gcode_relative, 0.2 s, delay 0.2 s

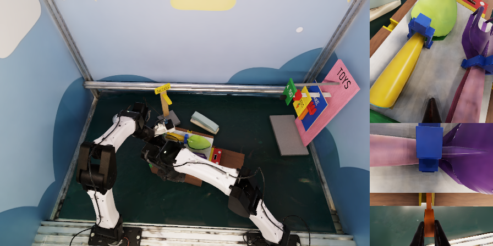R 220 84 111, 16 -3 -99, -21 -98 0, 11. L 360 134 104, -3 -66 -75, -95 -22 23, 0. Camera -100 17 963, 56 4 -83, 4 -100 -1

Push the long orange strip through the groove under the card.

T1 G91 G1 X0.0 Y0.0 Z0.0 A0.0 B0.0 C0.0 S0.0
T2 G91 G1 X-0.1 Y-0.8 Z0.0
